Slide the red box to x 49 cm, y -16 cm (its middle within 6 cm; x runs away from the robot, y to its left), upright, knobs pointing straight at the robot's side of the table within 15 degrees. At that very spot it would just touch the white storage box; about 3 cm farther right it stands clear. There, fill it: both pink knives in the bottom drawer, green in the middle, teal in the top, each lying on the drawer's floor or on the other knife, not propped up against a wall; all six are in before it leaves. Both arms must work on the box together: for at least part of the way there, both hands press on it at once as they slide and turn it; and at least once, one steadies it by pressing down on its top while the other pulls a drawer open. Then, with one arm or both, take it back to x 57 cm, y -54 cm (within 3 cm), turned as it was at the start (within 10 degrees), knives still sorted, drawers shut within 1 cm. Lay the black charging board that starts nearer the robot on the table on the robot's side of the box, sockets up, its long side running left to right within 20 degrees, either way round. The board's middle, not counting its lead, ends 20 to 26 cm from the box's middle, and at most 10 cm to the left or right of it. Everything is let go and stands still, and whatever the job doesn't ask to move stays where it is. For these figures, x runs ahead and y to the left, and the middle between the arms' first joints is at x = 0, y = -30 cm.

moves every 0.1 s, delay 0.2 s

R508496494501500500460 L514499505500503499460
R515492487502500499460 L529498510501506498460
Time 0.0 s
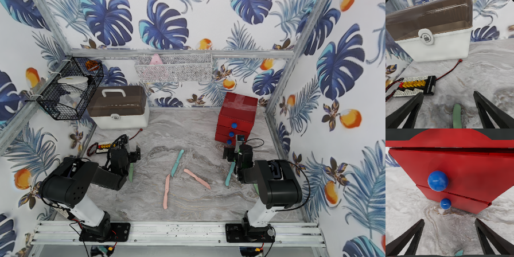C551 R556706385500551586600505497093 L415698377484533593599512512093

R520487482502500499470 L540497516501508498470
R527485490505499498490 L544497517501508497491
R532487500506497498495 L540498516500507497495
R537494505506496497500 L538499515500506497500
R523495505505495498500 L526501511499503498500
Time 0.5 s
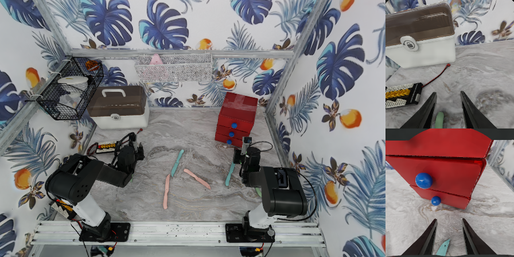C551 R565703381504549587600505493046 L428696382495532595600510502046

R520490511507494497500 L527502511499503499500
R523483516510493496500 L530501512499504499500
R532481520511494496500 L538500515499506498500
R534479524511496495500 L541500516499507498500
R527477529511495495500 L542500515499507497500
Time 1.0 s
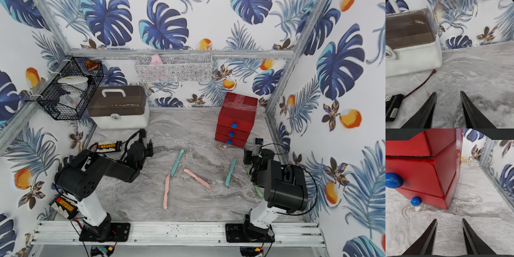C551 R580705382505548588600505492045 L441695387504531595600507493045

R523477531511494495500 L542502515499507498500
R519477536511495496500 L544502514499508498500
R516477538510496496500 L544502515499508498500
R515475541510497496500 L544501514499509497500
R513474542510497496500 L545501515499509497500
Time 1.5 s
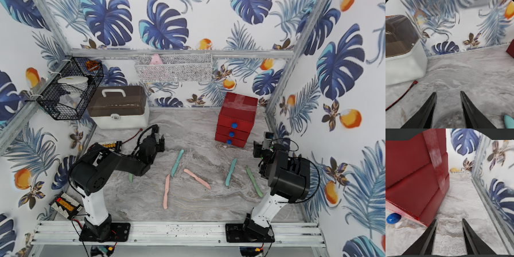C551 R592700392505539592600503493045 L457693393514528595599505484045

R511476542509498497500 L546502514498510498500
R509479542508498498500 L546503514498510498500
R505483539506498498500 L546503513498510498500
R503487536505499499500 L546504513498510498500
R502491533503499500500 L547504513498510498500
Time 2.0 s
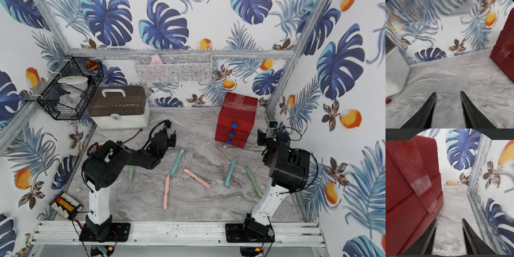C551 R599693406506530595600499494045 L473691399525526593597502474045

R502497529 L547504513498510498500
R501499526 L547504512498511498500
R500501524501501501500 L547504512498511499500
R499502521 L547505512498511499500
R499502520 L548505512498511499500
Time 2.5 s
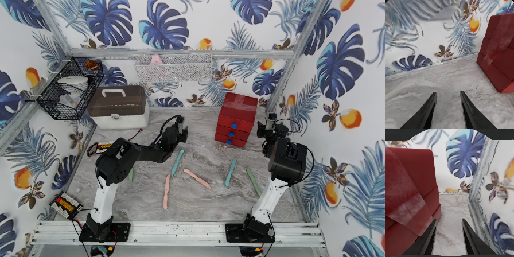C551 R600689419504525597600498496045 L491689407537523590592499462045

R500502518 L548506511498511499500
R500500517 L548506511498511500500
R500500515 L547507510498511500500
R499501513 L545507509498510500500
R499500511 L533509505497508501500
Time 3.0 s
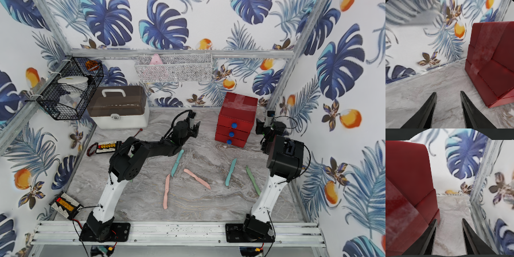C551 R600690424505525597600498495045 L509687413549520585587497451045

R499500509 L528511503497507501500
R498499508 L525511503497507502500
R498499507 L524509504498506501500
R498500507 L523510502498506501500
R499500507 L520510500498505502500
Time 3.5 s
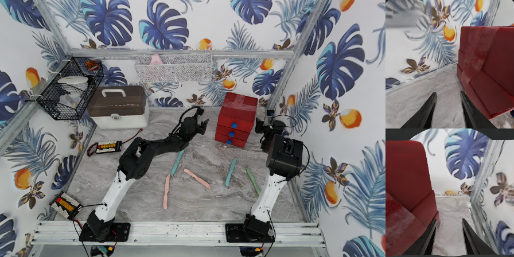C551 R600691426505525597600498495045 L519686417555519581583496444045

R499500507 L518510499498505502500
R499499507 L516510500498504502500
R499498507 L515509500498504501500
R499498507 L515509500499504501500
R498499506 L514510499499504501500
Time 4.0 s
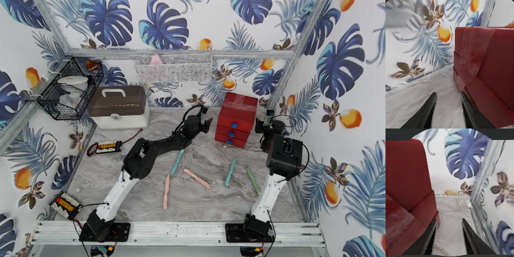C551 R600691426505525597600498495045 L525685419559518579580495441045

R498500506 L512510498498503502500
R498500506 L510510497498503502500
R498500506 L508509497499502502500
R499499506 L507508497
R498499506 L506509497
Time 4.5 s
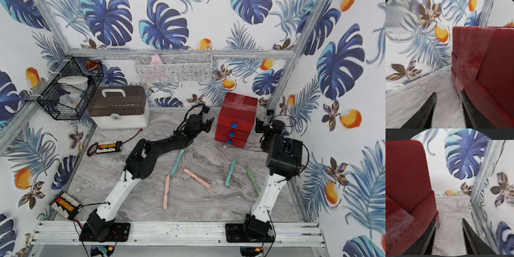C551 R600691427505525597600498495045 L527686420560519577579495439045

R499499505 L506508497
R499499504 L506509497
R499499503 L506509497
R499499503 L506509497
R499499503 L506509497
R499499503 L506509497
R499499503 L506507498
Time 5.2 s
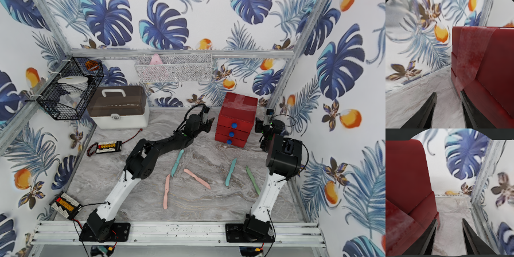C551 R600691427505525597600498495045 L527686420560519577579495439045

R500499503 L504504498
R500499503 L502500499
L500497500
L500497501
L500497501
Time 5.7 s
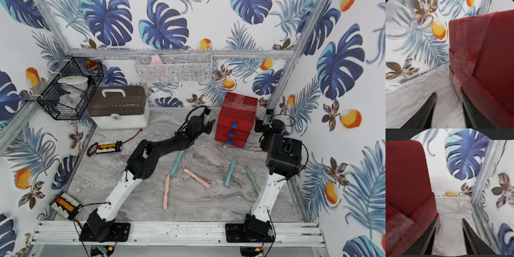C551 R600691428505525597600499495045 L529689419561520576579495438045

L500497501
L500497501
L500498501
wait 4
R495500503 L505500501
R489500506 L511500501499501500500
R483501510 L517501500
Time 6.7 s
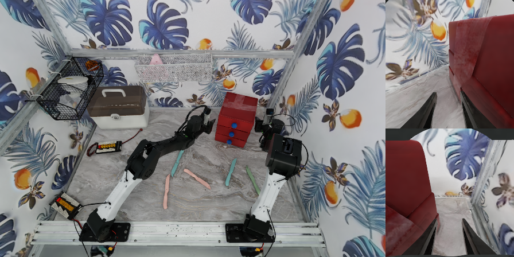C551 R600691428505525597600499495045 L529688419561520576578495438045

R481501512 L520504497
R482501515500496500500 L518506489498494500500
R480501518500490500500 L513508483497488500500
R475500519500483500500 L510507476497484500500
R469500518499478500500 L508507472497484499500
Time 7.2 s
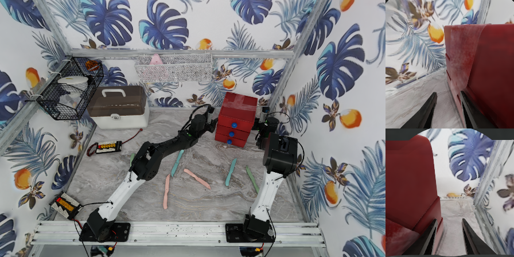C551 R596691433507525597600498494045 L534687420559518578580496440045

R461500515499475500500 L505507468497483500500
R455500512499473499500 L505503464497484500500
R446500506500471499500 L502493462499484499500
R439501501500470499500 L499486460500485498500
R432502492500473499500 L492483464501490497500
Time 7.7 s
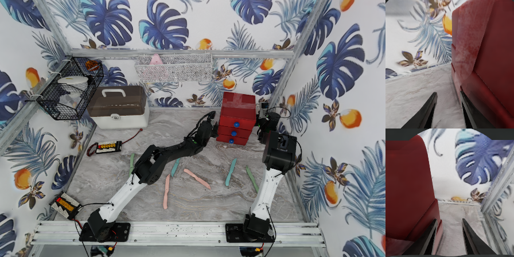C551 R594691440494525597600499507045 L531693416537522590593496463044

R428503487500476499500 L486478471502494496500
R430504485500479500500 L484472482503497494500
R440503484499481500500 L482465492505498492500
R452496486500484499500 L484462496505499491500
R462490488502486499500 L486462497505500491500
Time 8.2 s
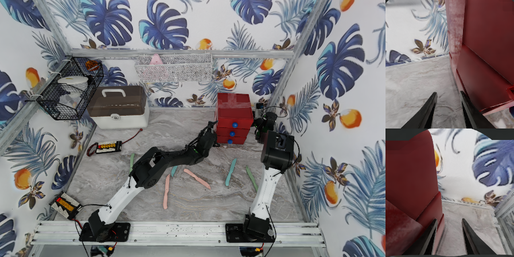C551 R584693439482526595598500519045 L526699405526527593596501473044

R468488489502487498500 L488462499505500491500
R475487490503488499500 L490463500505500492500
R478487491503488499500 L488467502505499493500
R481487491503488499500 L485470503504498493500
R484487492503488499500 L483471503504498494500
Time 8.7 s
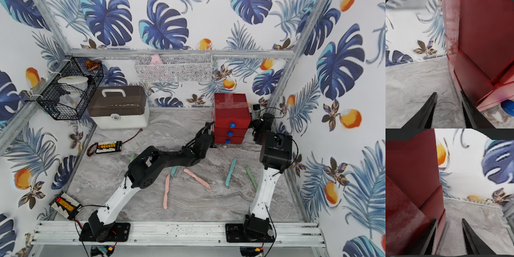C551 R580695438479527594598500522045 L524697402528526593596499471044

R486487492503488499500 L483471504504498494500
R487487493503489499500 L486469504504498494500
R487487494503490498500 L488468504504498494500
R487486495503491498500 L490469503504498494500
R487487495503492498500 L491470503504498494500
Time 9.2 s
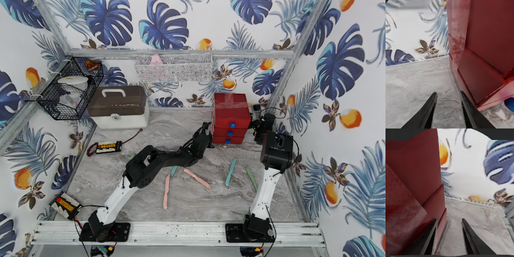C551 R580695437476527593597501525045 L521697402528525593596498471044

R487487495503492499500 L491471503504498495500
R487487495503492499500 L491472503504498495500
R487487495503492499500 L491472503504498495500
R487487495503492499500 L491472503504498495500
R487487495503492499500 L491472503503498495500
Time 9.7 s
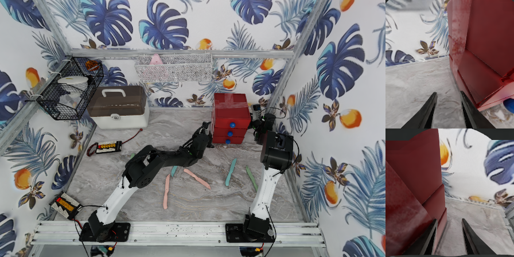C551 R580695437475527593597500526045 L520696402528525593596498471044

R487487495503492499500 L491473503503498495500
R487487496502493499500 L491473503503498495500
R488488496502494499500 L491473503503498495500
R489488497502495499500 L491473503503498495500
R489489498502495500500 L491473503503498495500
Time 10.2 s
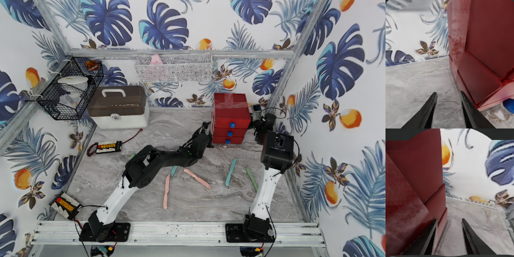C551 R580694437474527593596500528045 L521696402529524593596498471044

R490489498502495500500 L493474503503498496500
R490489498502495500500 L495481503503498496500
R490489498502496500500 L498492501
R490489498502496500500 L499502500
R490489498502496500500 L498506499
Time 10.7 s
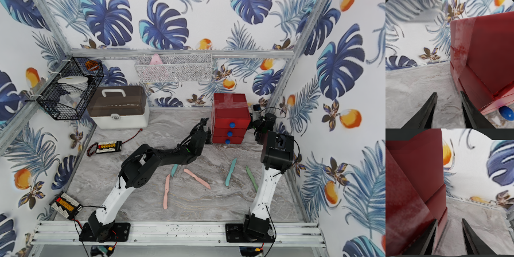C551 R579694436473527592596499529045 L519688403529521593596495472044

R490489498502496500500 L498505499
R490489498502496500500 L498506499
R490489498502496500500 L499505500
R491490499502496500500 L499505500
R493492499502497500500 L499504500
R494495500 L499504500
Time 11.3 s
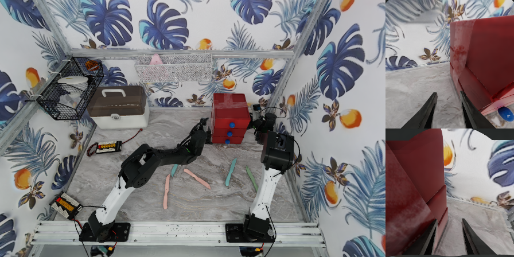C551 R579693436471527592595499530045 L519688403529520594596495472044

R496498500 L499505500
R496498500 L499505500
R496498501 L499504500
R496498501 L499505500
R496498501 L499504500
R497498500 L499505500
R496498501 L499505500
R496498501 L499505500
R497498501 L499505500
R497499500 L499505500
R491498500501504500500 L507504502500503500500
R485498500501507500500 L515503504500507501500
R471498502501505500500 L505503502500505501500
R461499505501501501500 L493506499499501501500
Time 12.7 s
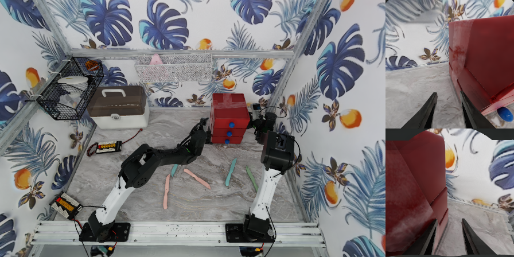C551 R578692436470526592595499531045 L519688403529520594596494472044

R466501505 L488512497
R460503503500498502500 L485509492499499502500
R457505502499497501500 L483497490501498500500
R465506501 L490490490
R460507501498498501500 L487487490502499498500
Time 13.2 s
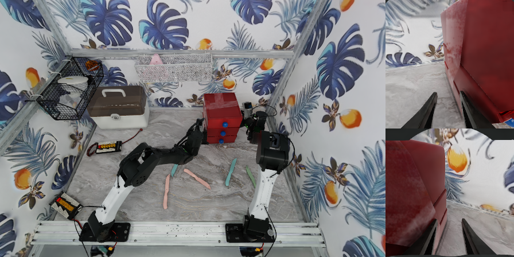C551 R565690437470524592595497532045 L512692404525523594597496475044

R455508500498497501500 L484486490503500497500
R448509499498496501500 L477486487503500496500
R444509497498496502500 L473485488503500496500
R445510496498497501500 L473484490503500496500
R447511495497498501500 L474483490504501495500
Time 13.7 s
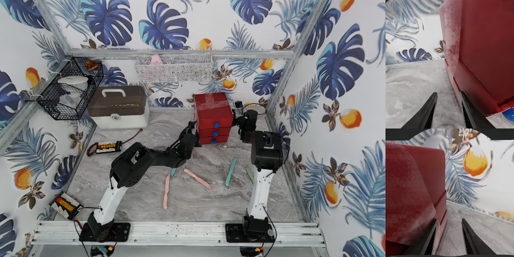C551 R551689438465524591593497537045 L500694401518525595598498482044

R449511493497499501500 L475482491504502495500
R452511493497500502500 L478483491505503495500
R465511494497501502500 L489483494504505495500
R478511496497502501500 L494483495505506495500
R487511497497502501500 L498482495505507495500
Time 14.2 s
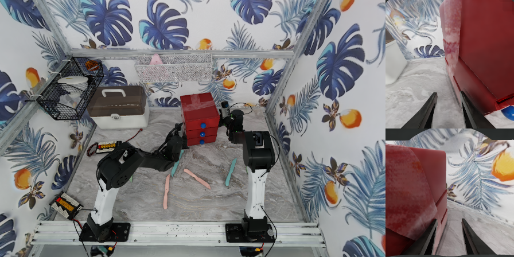C551 R532688437460523589591497542045 L483694398512525596599499488044

R491512497497502501500 L497484494504507496500
R494512497497503501500 L499487496503506497500
R501512498497503501500 L498491498503504499500
R506512500497503501500 L497495498502503500500
R509511500497503501500 L496498497501503501500
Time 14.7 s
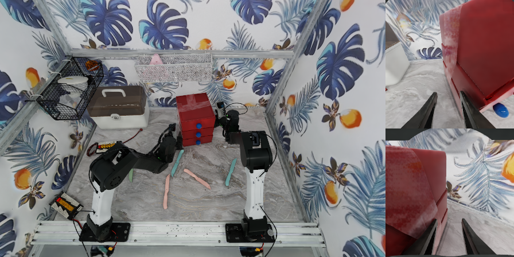C551 R527688436459523588590497543045 L479690396516522596599494485044

R512511501497503501500 L495498498501503501500
R514511501497503501500 L494496499
R517511502497503500500 L494496498
R518512502497504500500 L496497498
R518512503497504500500 L499497498
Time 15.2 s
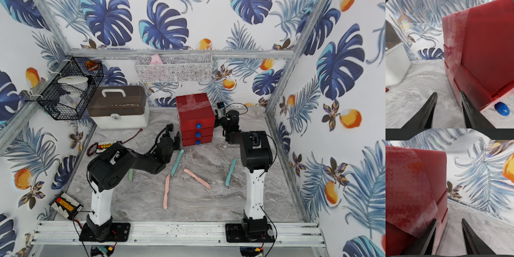C551 R527688436458523588590497544045 L476690395517521596598493484044

R518511504497505500500 L501497499
R518512504497506500500 L501498499
R518512504497507500500 L501498499
R518511505497507500500 L501498499
R518512505497507500500
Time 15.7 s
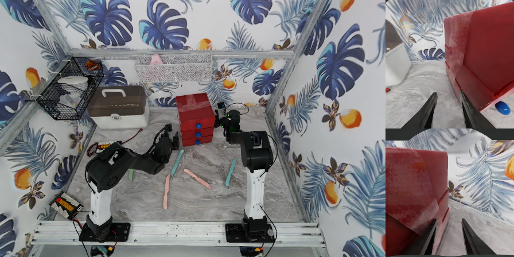C551 R527688435455523586589498546045 L475690395518521596598493483044

R518512505497507500500
R518511505497507500500
R518511505497507500500
R518511505497507500500
R518512505497507500500
R518512505497507500500
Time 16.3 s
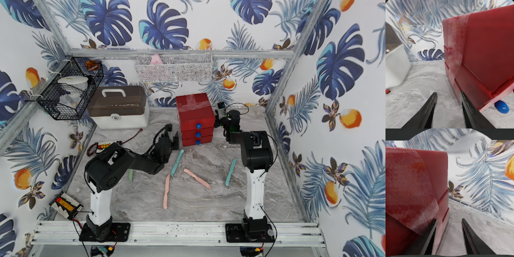C551 R527688435455523586589498546045 L476689395519520596598494482044

R517511504497507500500
R500500500500500500500
hold
hold
hold
hold
R500500500
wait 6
R491507499499500500500 L505501504500497500500
R481514499497501499500 L510502507499493500500
R467514497497499499500 L504502504499492500500
R454513496498496500500 L494507499498491500500
R454512495498495500500 L489518493496493502500
R451512494498494500500 L482518490496495502500
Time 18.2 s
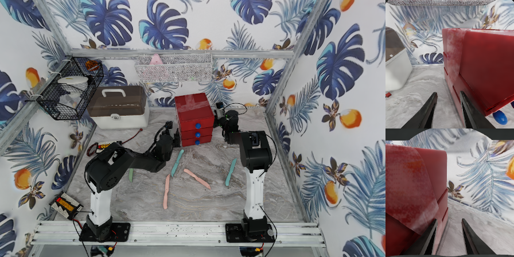C551 R524688435457523587589497545045 L476685397514517597599493487044

R446513492498494500500 L478513488497498501500
R440513489497495501500 L471507488
R438514487497497501500 L469501489500503499500
R442516485497500501500 L468496494501507498500
R447516485497503501500 L470493497502510498500
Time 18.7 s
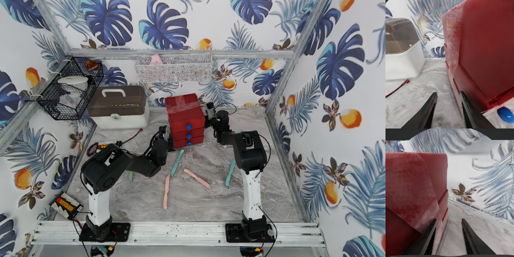C551 R511687433454523586588497547045 L464692393505522597600497496044

R462516489498503501500 L487491499503511498500
R469516489498505501500 L488491500503513499500
R473516489498507501500 L486492501503515499500
R476516489498508500500 L489493501503516500500
R475516487498510500500 L482494503503516500500
